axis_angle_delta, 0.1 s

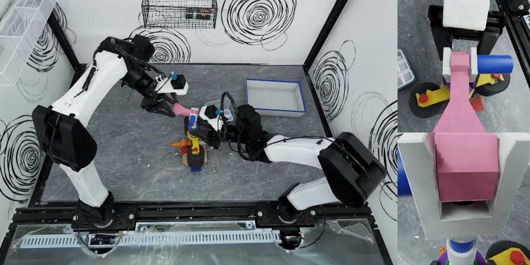R 247 -1 185, 33 91 -25, 94 -33 2, 38. L 265 70 271, -17 -66 -73, -97 25 0, 41. Camera -196 20 860, 53 -4 -85, -3 -100 3

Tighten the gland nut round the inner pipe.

right position: 0.7 -1.0 -1.7; rotation: -0.08 0.10 -0.99 16.9; gripper: 2.6
left position: 0.0 0.0 0.0; gripper: 3.0
